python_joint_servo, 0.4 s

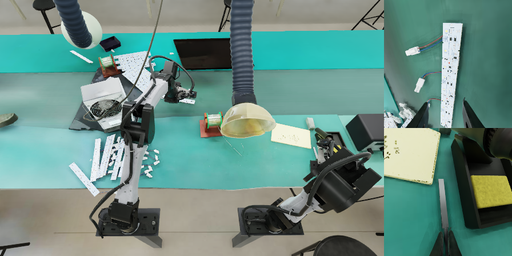R joints -57 89 26 15 -21 -47, 234 -506 18, 65 -32 -69, -14 -94 30, 5. L joints -14 145 129 -45 4 87, 587 107 47, 45 -18 -87, -87 15 -48, 37. Camera -146 25 842, 56 1 -83, 0 -100 -1
right.servo_j([-1.000, 1.560, 0.452, 0.257, -0.374, -0.820])
right.gripper.move(0.005)
left.servo_j([-0.237, 2.533, 2.250, -0.792, 0.078, 1.513])
left.gripper.move(0.037)

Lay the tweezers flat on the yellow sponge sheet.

right.servo_j([-0.903, 1.374, 0.493, 0.139, -0.347, -0.758])
right.gripper.move(0.000)
left.servo_j([-0.282, 2.209, 1.831, -0.698, -0.055, 1.192])
left.gripper.move(0.038)
